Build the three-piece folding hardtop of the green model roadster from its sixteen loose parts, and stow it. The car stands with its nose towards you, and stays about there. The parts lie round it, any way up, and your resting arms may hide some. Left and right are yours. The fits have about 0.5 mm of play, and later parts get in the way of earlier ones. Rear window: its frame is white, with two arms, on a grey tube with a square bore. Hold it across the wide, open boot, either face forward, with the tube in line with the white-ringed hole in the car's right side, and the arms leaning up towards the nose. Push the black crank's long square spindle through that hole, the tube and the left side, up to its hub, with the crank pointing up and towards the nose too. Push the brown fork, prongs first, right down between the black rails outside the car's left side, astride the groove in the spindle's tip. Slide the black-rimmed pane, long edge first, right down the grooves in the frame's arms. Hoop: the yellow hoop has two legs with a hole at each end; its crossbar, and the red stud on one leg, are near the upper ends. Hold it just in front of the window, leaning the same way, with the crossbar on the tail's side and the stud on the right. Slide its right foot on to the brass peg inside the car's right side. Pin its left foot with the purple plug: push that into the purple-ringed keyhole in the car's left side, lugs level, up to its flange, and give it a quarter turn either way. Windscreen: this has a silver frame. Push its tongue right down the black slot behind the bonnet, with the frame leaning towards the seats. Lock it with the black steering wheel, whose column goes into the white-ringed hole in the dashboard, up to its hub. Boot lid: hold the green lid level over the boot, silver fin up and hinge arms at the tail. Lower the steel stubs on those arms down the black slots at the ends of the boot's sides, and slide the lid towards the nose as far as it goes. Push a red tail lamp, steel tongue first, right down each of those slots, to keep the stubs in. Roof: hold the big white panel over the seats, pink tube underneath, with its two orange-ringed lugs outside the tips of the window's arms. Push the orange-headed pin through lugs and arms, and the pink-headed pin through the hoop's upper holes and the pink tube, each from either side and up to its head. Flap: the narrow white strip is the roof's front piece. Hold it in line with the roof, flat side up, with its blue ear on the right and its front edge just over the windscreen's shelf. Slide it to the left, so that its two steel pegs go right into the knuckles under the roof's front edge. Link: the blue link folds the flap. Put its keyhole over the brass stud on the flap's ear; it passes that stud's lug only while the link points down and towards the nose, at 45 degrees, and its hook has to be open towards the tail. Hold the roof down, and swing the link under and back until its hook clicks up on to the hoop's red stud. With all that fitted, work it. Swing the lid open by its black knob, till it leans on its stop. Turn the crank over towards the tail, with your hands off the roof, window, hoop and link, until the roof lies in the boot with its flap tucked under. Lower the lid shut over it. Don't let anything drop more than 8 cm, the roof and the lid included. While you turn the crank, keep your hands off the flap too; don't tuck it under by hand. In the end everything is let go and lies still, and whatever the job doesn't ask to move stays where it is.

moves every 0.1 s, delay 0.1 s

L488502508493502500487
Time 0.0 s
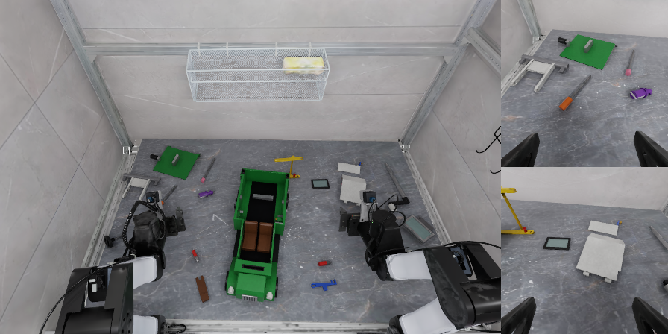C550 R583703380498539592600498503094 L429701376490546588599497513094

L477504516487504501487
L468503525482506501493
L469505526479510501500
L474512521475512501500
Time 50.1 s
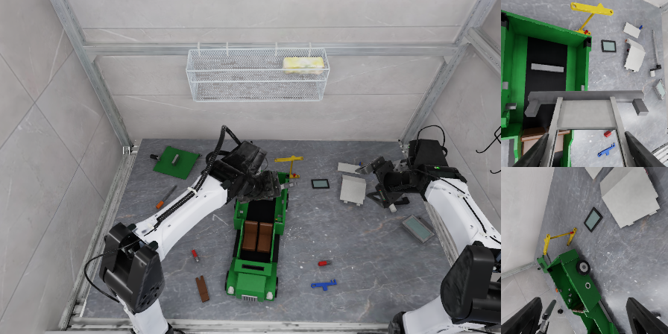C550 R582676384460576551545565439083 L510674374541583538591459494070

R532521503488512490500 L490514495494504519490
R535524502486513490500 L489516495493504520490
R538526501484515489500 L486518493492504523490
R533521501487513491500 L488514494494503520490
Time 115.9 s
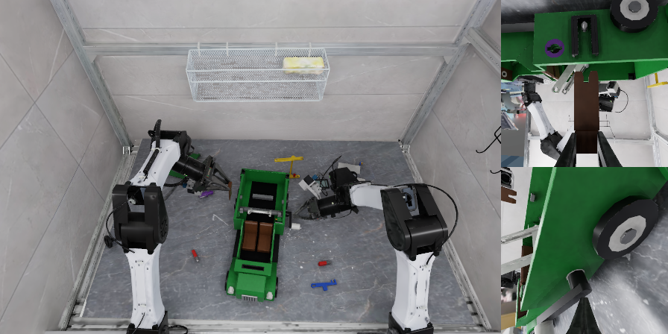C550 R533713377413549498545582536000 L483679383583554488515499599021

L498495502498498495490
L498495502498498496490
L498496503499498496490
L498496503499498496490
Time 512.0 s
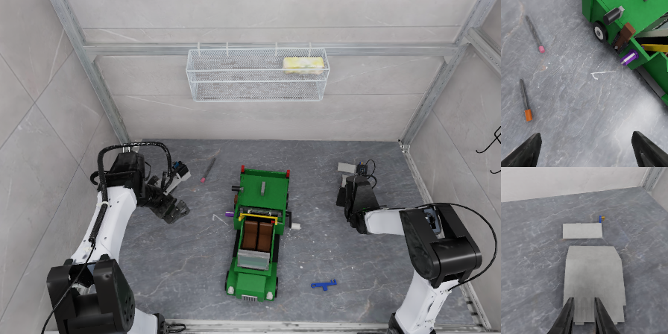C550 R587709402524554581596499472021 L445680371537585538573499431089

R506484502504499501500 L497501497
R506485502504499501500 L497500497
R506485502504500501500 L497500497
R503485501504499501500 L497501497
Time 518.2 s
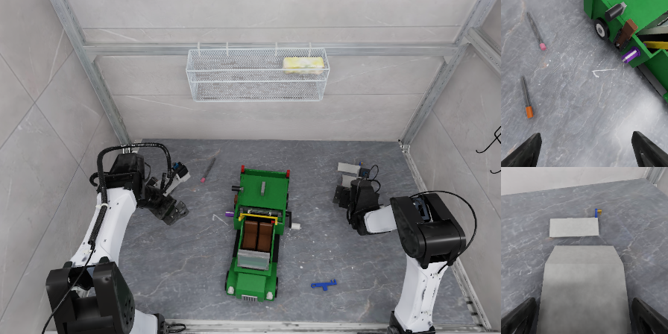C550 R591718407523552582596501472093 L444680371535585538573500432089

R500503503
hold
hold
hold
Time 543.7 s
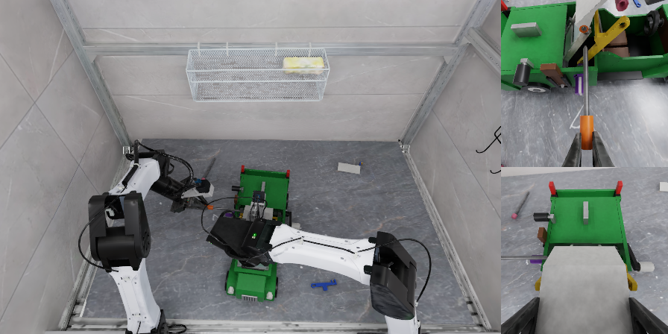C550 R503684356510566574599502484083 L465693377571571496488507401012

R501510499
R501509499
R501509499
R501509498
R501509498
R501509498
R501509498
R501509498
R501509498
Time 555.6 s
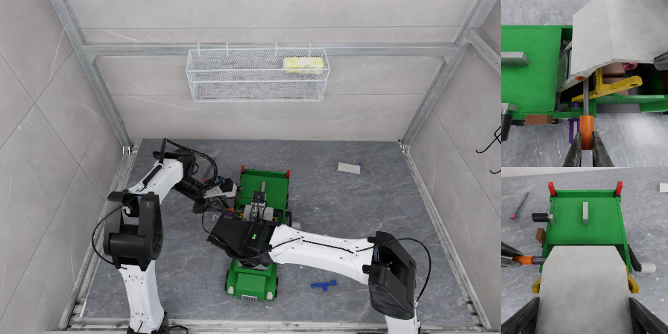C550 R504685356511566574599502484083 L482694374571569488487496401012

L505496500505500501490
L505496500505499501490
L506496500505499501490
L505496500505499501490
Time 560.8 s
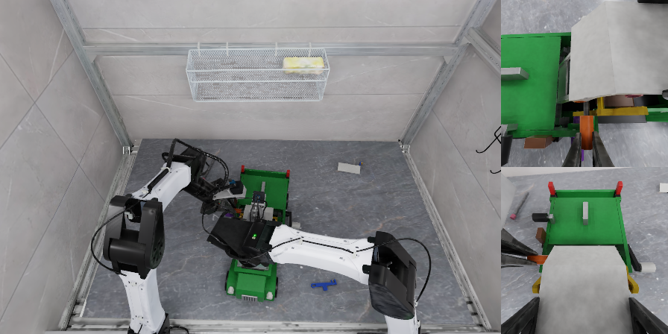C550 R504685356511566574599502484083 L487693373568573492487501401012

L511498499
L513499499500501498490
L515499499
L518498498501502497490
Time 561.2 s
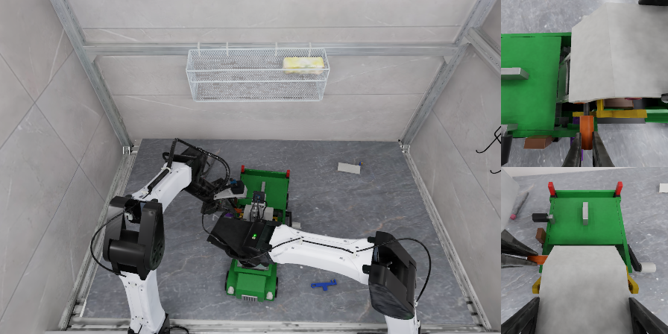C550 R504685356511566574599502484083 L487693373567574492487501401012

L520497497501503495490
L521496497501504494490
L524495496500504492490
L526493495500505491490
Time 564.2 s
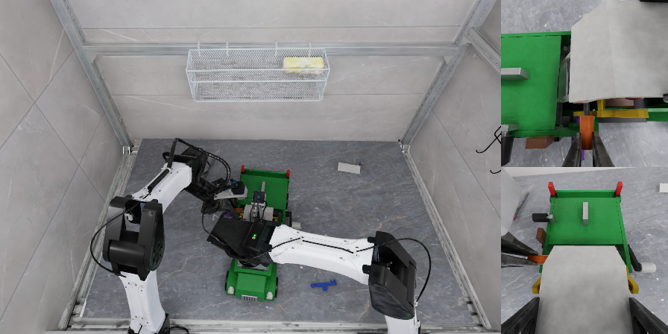C550 R504685356511566574599502484084 L487693373566574493487502401012

L508499499
L510499499500501498490
L512498498
L513498498
L516498498
L519498497
L519498497
L522496497500502496490
L524495496500503495490
L526494496500504494490
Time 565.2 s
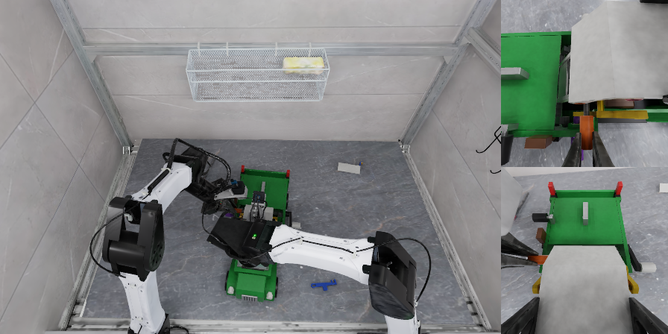C550 R504685356511566574599502484084 L487693373566575493488501401012

L527493495500504493490
L528492495501505493490
L528492495501505493490
L528493495501505493490
L525494496501504494490
L522495497501504495490
L520497498501503496490
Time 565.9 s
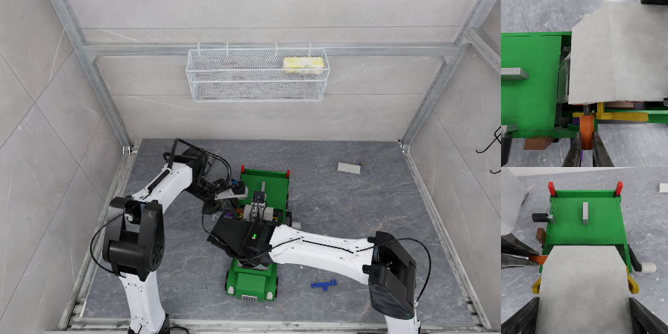C550 R503685356511566574599502484084 L487693373566575493488501401012

L519497498501503496490
L517498499501503497490
L514500499501502499490
L511501500
L510501500501502500490
L511501500
L511501500
L511501500
L511501500
L511501500
L511501500
L511501500
L510501500
L510501500501501500514
L511501500501501500505
L510501500
L505502499
L501502498
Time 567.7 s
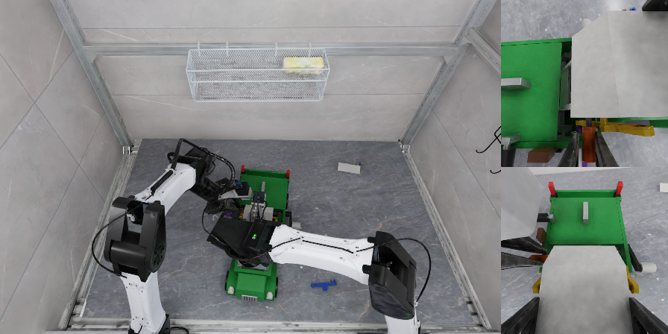C550 R503685356510566574599502484084 L490693374566574494485504401017

L501502498
L501502499
L501502498
L501502498
L494502499497498501500
L488501499496497501500
L480501500496497501500
L474500500496497501500
L472499500497498501500
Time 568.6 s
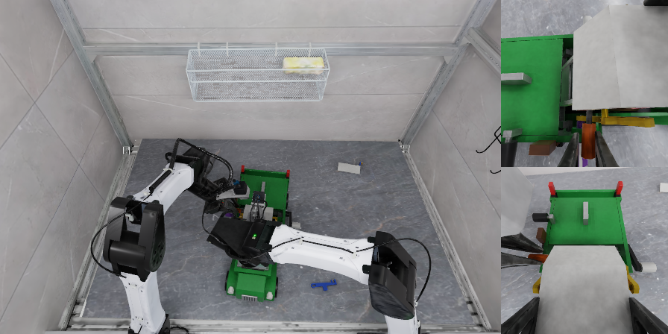C550 R503685356510566574599502484084 L486693375566575495488504401017

L475499498497500500500
L483498497497501500500
L486497498497501500500
L488497499497501500500
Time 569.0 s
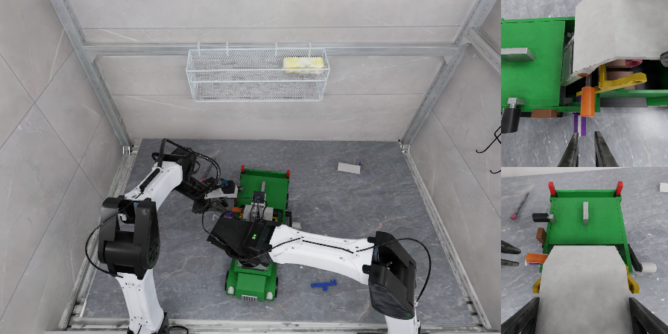C550 R503685356510566574599502484084 L479693375566575495488504401017

L488498499497500500500
L488500499496500500500
L491501498495500500500
L496501498495498493500
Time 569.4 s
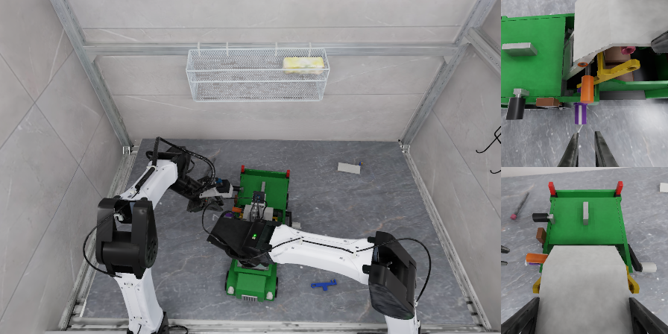C550 R503685356510566574599502484084 L476692375566575496488505401017

L500502497494495487500
L504503496493493481500
L507502495492492477500
L510497498494492475500
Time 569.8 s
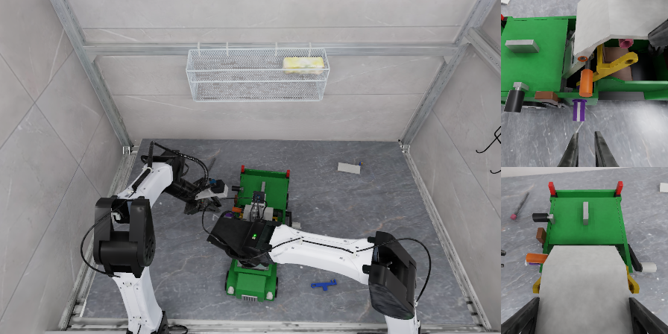C550 R503685356510566574599502484084 L475694374574567497492503400017

L510494500494491474500
L508493501495493480500
L506491502496495486500
L505491503497497491500
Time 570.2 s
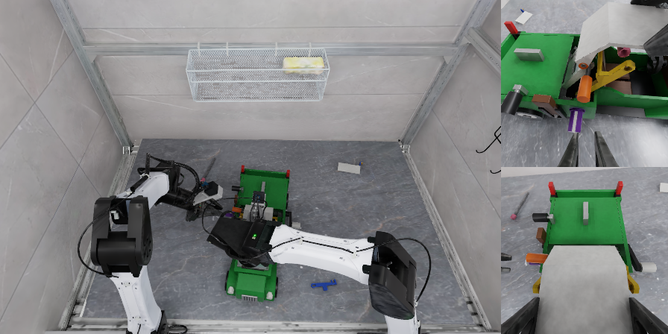C550 R503685356510566574599502484084 L477694374584554500499503400017

L504494501496498494500
L502495499495498495500
L502496498495498496500
L502497498495498496500
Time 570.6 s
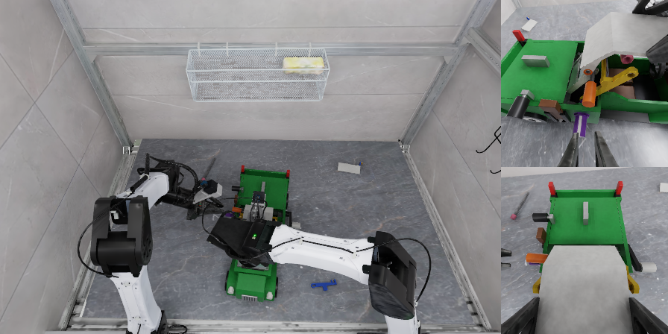C550 R503685356510566574599502484084 L477694375586552501499504400017

L502497498495498496500
L502497497494498496500
L502497497494498496500
L501497497494498496500
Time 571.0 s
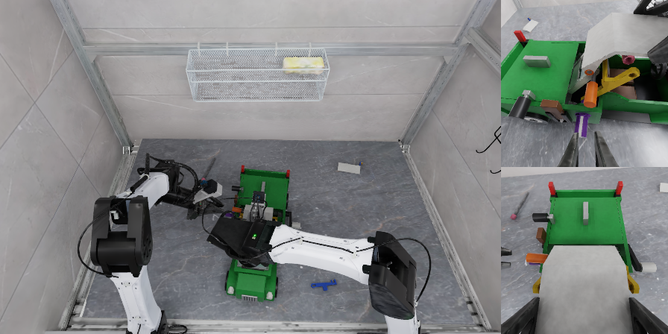C550 R503685356510566574599502484084 L477693375586552501499504400017

L502497497494498496500
L502497496494499496500
L501497497495499497500
L501497496495499497500
L501497496494499497500
L501497496494498497500
L501497497494498497500
L501497497495499497500
L501497497495499497500
L501497497495499497500
L501497497495499497500
L502497497495499497500
L501498497495499497500
L501498498496499497500
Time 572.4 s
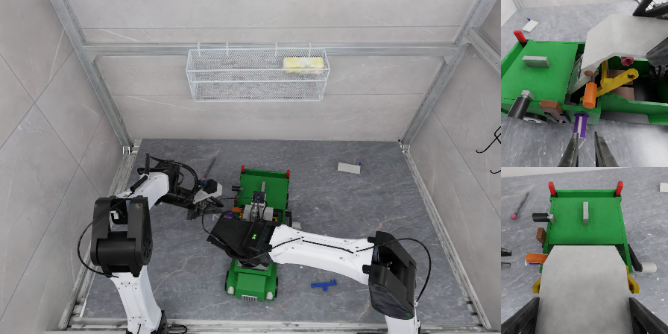C550 R503685356510566574599502484084 L478693375586551501499503400017

L501498498496499497500
L501498498496499497500
L501498498496499497500
L501498498496499497500
L500499498496499498500
L500500499496499499500
L500501500497499499500
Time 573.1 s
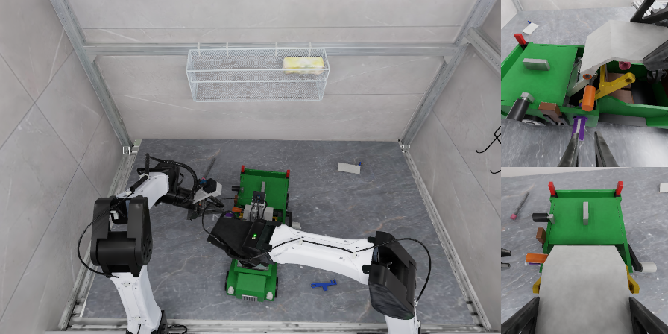C550 R503685356510566574599502484084 L478692374587549500500501400017

hold
hold
hold
L499502501
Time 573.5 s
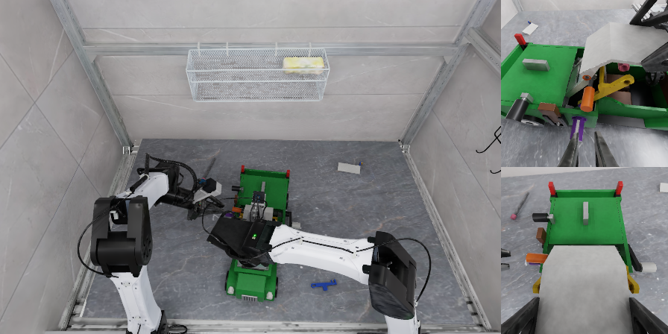C550 R503685356510566574599502484084 L478692374587549500500500400017

L502503500499500500482
L505504500499500500482
L508504500500500500495
L507504500
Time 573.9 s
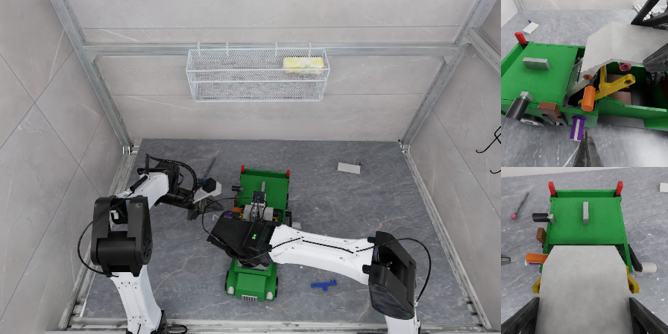C550 R503685356510566574599502484084 L478693375587549501501499400000

L509506499
L511505498
L511505498
L512503498
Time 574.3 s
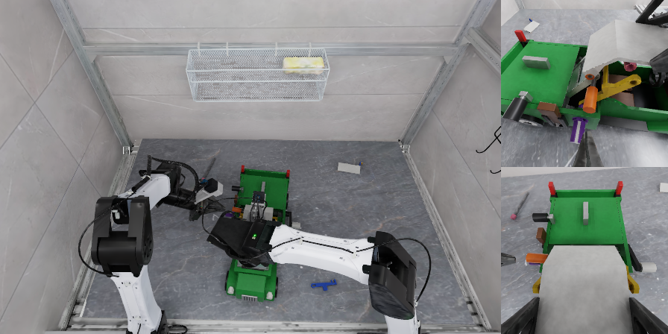C550 R503685356510566574599502484084 L479694374587548501502498400000

L512501499
L510501498
L510499498
L511498498
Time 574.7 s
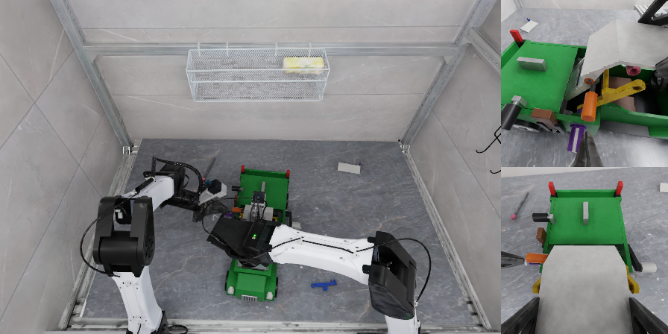C550 R503685356510566574599502484084 L482695374588548500502497400000

L513497498
L514496497502502500500
L513495498503502500500
L512494498504501500500
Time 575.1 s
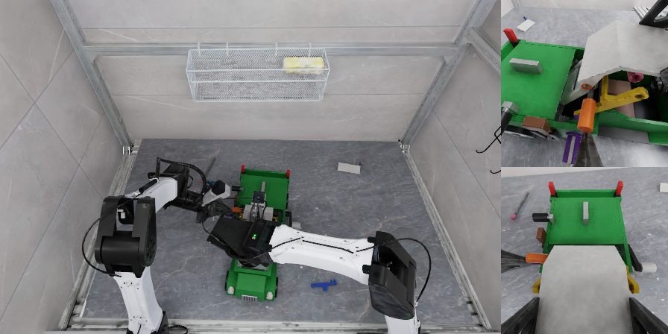C550 R503685356510566574599502484084 L484696373588548499501495400000

L513494498504501500500
L514493497504502500500
L513489498505502499500
L514487496505503498500
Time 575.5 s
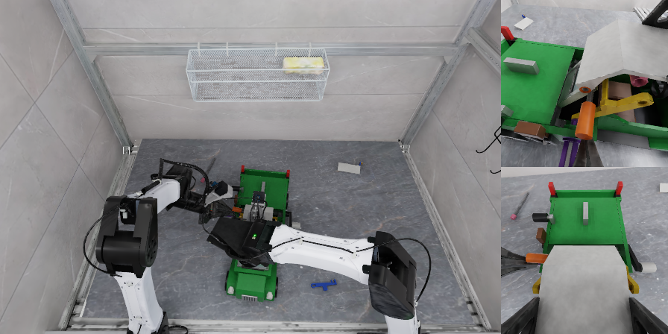C550 R503685356510566574599502484084 L486697373588548498502493400000

L516486495506504497500
L518484494506505496500
L517483494506505496500
L516483495506505496500
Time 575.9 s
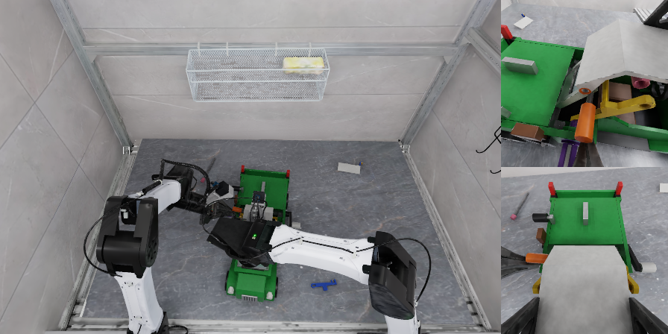C550 R503685356511566574599502484084 L486697373588548498502492400000

L513484496507504497500
L511486498507504498500
L510486498507503499500
L507487499507503499500
L504487500507503499500
L502488500507502500500
L499489501507502500500
L496489503507502501500
L496489503507501501500
L497489503507501501500
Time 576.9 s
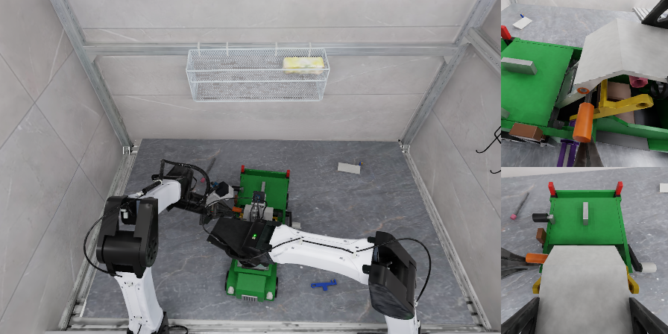C550 R503685356511566574599502484084 L486697372588548498502492400000

L498490504507501501500
L499490504507501501500
L499490504507501501500
L499489504507501501500
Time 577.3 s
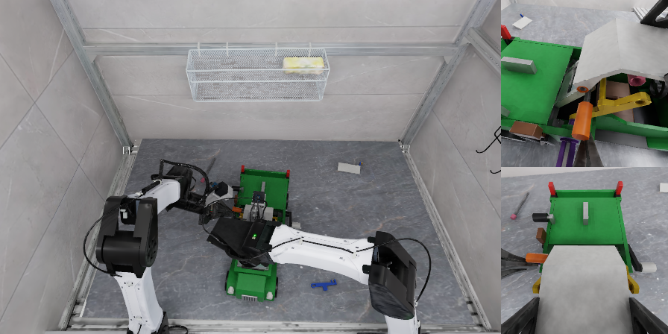C550 R503685356510566574599502484084 L486697372588548497501492400000

L499490504507501501500
L499490504507501501500
L499490504507501501500
L499489504507501501500
L499490504507501501500
L500489505507501501500
L499490505507501501500
L499489505507501501500
L499490505507501501500
L499490505507501501500
L499490505507501501500
L499490505507501501500
L499490505507501501500
L500490505507501501500
L500490505507501501500
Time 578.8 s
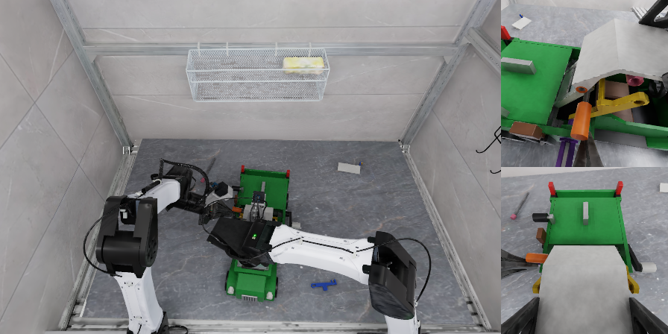C550 R503685356510566574599502484084 L486697372588548497501493400000

L500491505507501501500
L500491504506501501500
L500491505506500501500
L500491505506500501500
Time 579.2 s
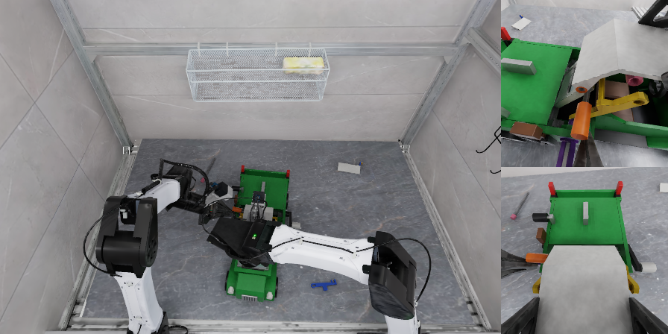C550 R503685356510566574599502484084 L486697372588548497501493400000

L500491505506500501500
R500499498 L498495503503500500500
R499497497499499500490 L497500502500499500500
R499495497 L491498502
R499493496498500500490 L486496502
R499492496 L483494502
R499490495498500501490 L482494501
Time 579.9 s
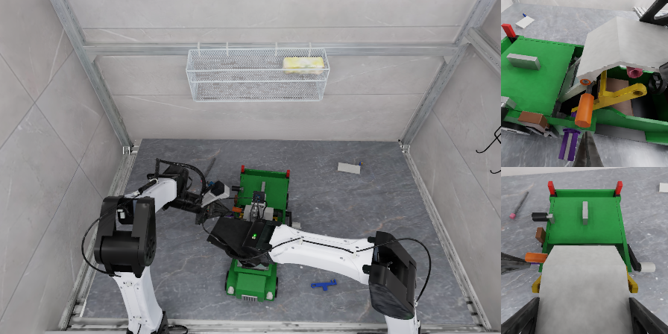C550 R504685356511567573599501485084 L481696373587548499503493400000

R499492497 L491486499502504504500
R498492499 L498481497501507507500
R498492500 L503478497502508509500
R498491500 L503484495501507510500
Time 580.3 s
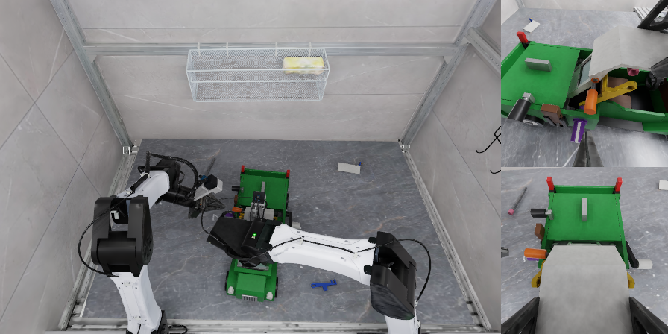C550 R504685355511568572599500485084 L478688376587550500501497400000

R498492501 L504492492500508513500
R498492501 L503494492501509516500
R498492501 L503495495502509516500
R498492501 L501504495502508515500
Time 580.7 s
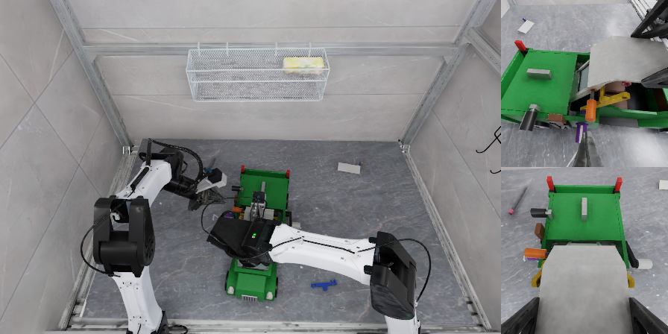C550 R504685355511568572599500485084 L480683376581558496495500400000

R498492501 L500513494500507514500
R498492501 L499520495500507514500
R498492501 L500520498501507514500
R498492501 L500518499501506512500
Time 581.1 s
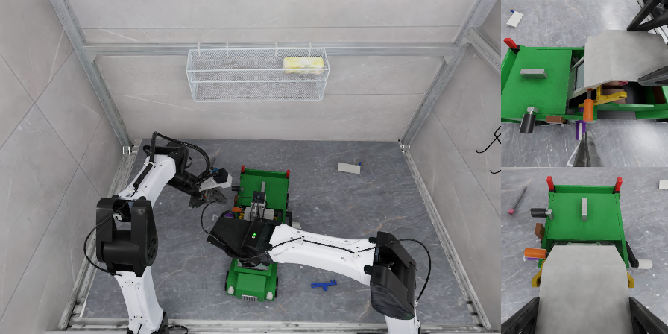C550 R504684355511568572599500485084 L481685375575566492489500401000

R498493501 L499514499501505509500
R498494500 L499511499501503507500
R498494500 L499509499500503506500
R498494501 L500508499500502505500
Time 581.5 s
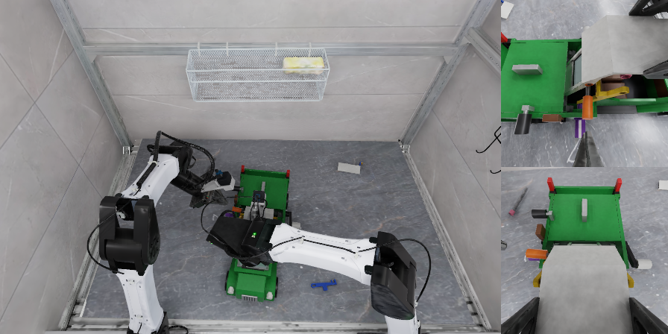C550 R504684355511568572599500485084 L480686375572569491487500401000

R498495501 L500507499500502504500
R498495501 L501507499500502504500
R498495501 L501507499500502504500
R498495501 L501507499500502504500
R498495501 L501507499500502504500
R499496501 L501507499500502504500
R500497501 L501507500500502503500
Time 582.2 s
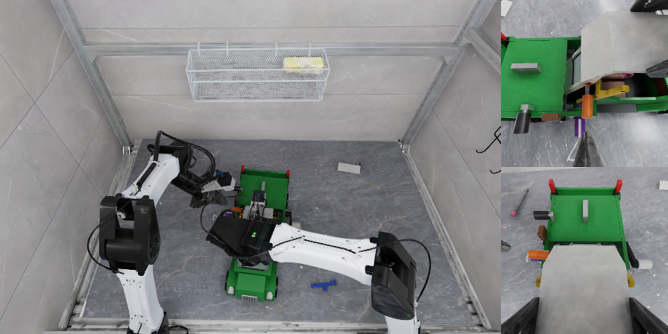C550 R503683355510568572599501485084 L481687375571570491487500401000

L500505500
L499503501
hold
hold
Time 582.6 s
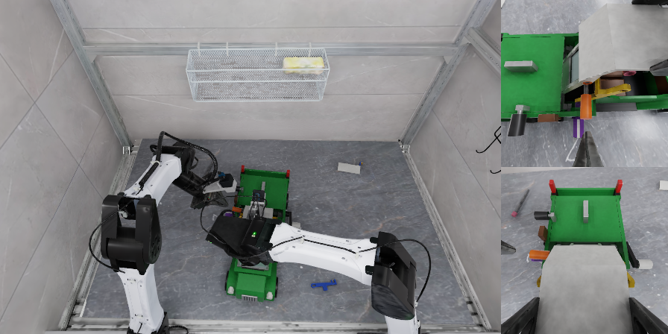C550 R503683355510568572599501485084 L481688375569571490486499401000

hold
hold
hold
hold
hold
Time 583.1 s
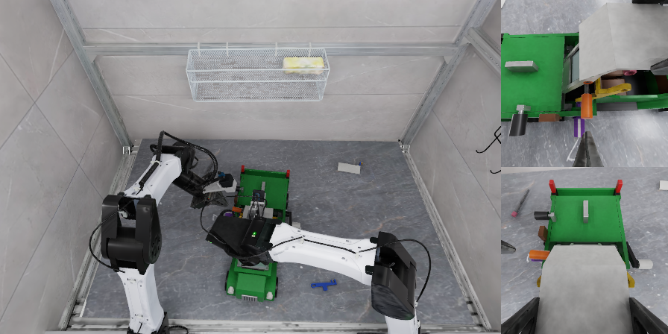C550 R503683355510568572599501485084 L481688375569571490485500401000

hold
L500500500500500500530
L500500500500500500530
L500500500500500500520
hold
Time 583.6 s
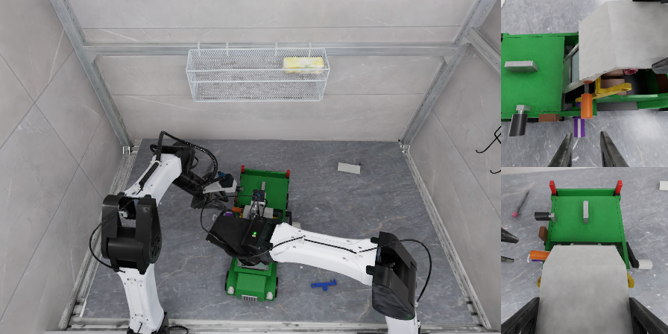C550 R503683355510568573599502485084 L481688375569571490485500401029

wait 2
L503503499
L507506499499501500500
L509509498498501501500
L510511498
L508510499
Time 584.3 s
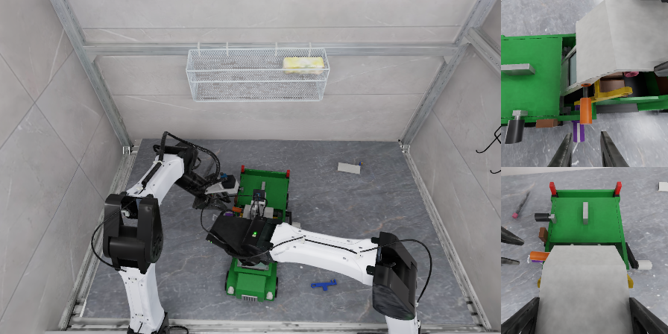C550 R503682355510568573599502485084 L483690374569572488483499401029

L507509500498499500500
L506511499497499500500
L507512497496499500500
L506511497496498500500
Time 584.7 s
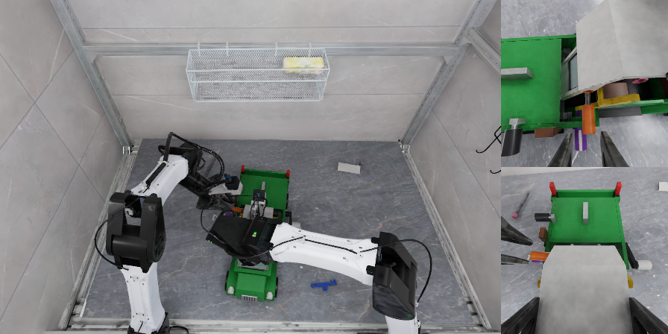C550 R503682355510568573599502485084 L485691375568572487482499402029

L504507497497498500500
L502506497497498500500
L501505497497498500500
L501505497497498500500
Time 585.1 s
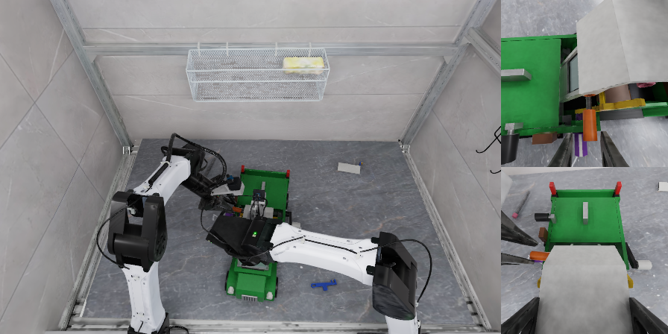C550 R503682355510568573599502485084 L486692375568572487482499402029

L501505497
L501505497
L501505497
L501505497
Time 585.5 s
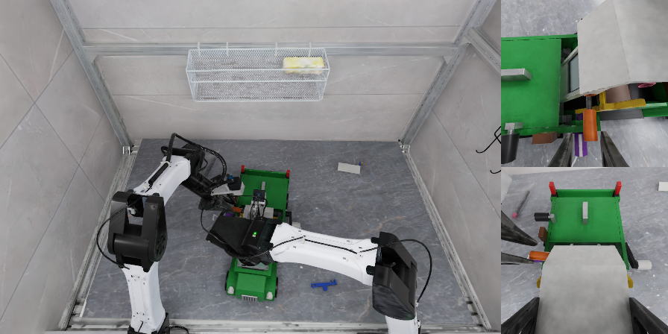C550 R503683355510568573599502485084 L486692375568572487483498401029

L501504497
L501503498
hold
hold
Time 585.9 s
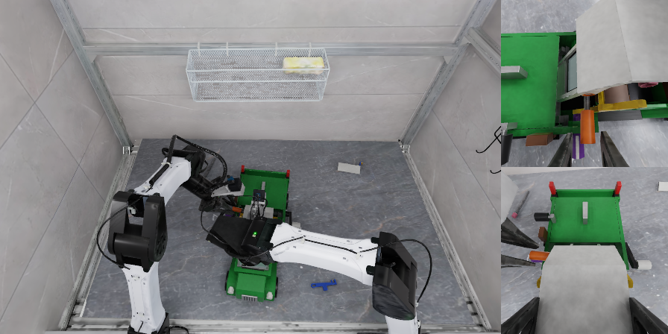C550 R503683355510568573599502485084 L486693374568572486484497401029

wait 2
L501499499
L502497498501501500500
L502497499
L501497499
L500497500
